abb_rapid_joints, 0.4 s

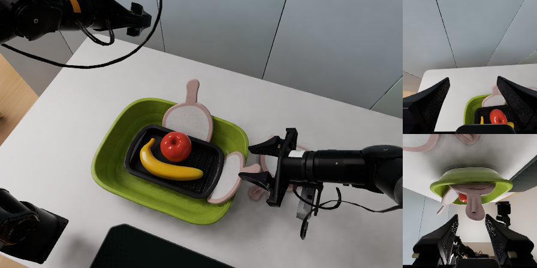R joints 9 101 -47 68 61 52, 263 -77 169, 0 83 -56, -100 1 2, 57. L joints -11 78 -63 16 28 -21, 416 253 326, 77 -10 -63, -7 -99 7, 94. Camera 24 -58 700, 44 17 -88, 35 -94 0
T_ROB_R: MoveAbsJ [9.2,100.6,-47.3,68.4,60.9,52.1], vmax, fine, tool0;
T_ROB_R: g_MoveTo 57.0;
T_ROB_L: MoveAbsJ [-11.4,77.9,-63.5,15.6,27.7,-21.0], vmax, fine, tool0;
T_ROB_L: g_MoveTo 93.8;

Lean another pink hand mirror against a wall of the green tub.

T_ROB_R: MoveAbsJ [6.3,93.0,-52.5,53.7,65.8,53.4], vmax, fine, tool0;
T_ROB_R: g_MoveTo 46.4;
T_ROB_L: g_MoveTo 93.7;
